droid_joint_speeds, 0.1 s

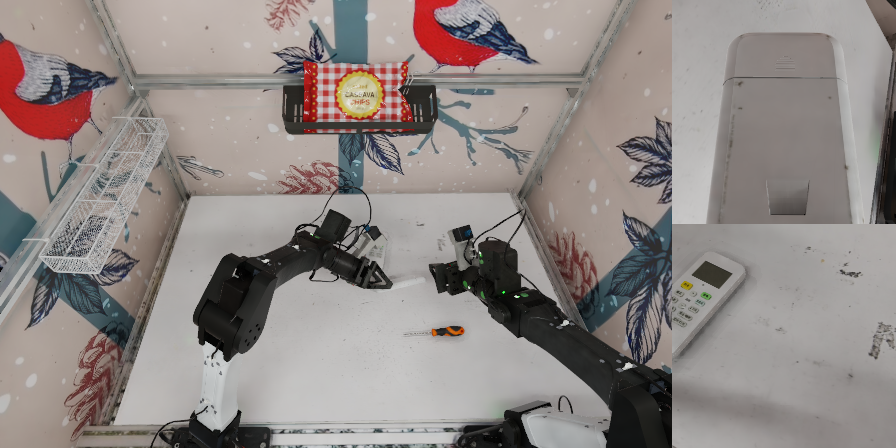R joints 15 70 40 -4 -3 -2, 357 -205 159, 78 26 -57, 31 -95 0, 83. L joints -30 117 82 -26 56 -4, 325 -47 122, -18 -85 -49, -59 -30 75, 55. Camera -126 70 885, 64 -1 -77, -1 -100 0

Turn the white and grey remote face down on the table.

[0.15, 0.37, 0.45, -0.52, 0.47, 0.61, 0.07, -0.11, 0.03, 0.07, 0.00, -0.26, 0.60, 0.55]
